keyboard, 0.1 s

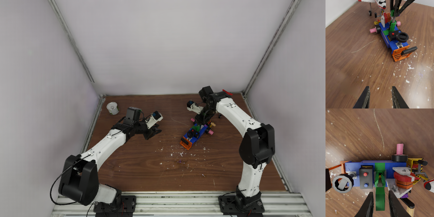R 187 738 502, -18 97 17, 68 0 73, 26. L -53 710 443, 71 61 35, 44 0 -90, 33. Camera 879, -3 77 64, 100 4 0

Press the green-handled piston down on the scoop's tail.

-
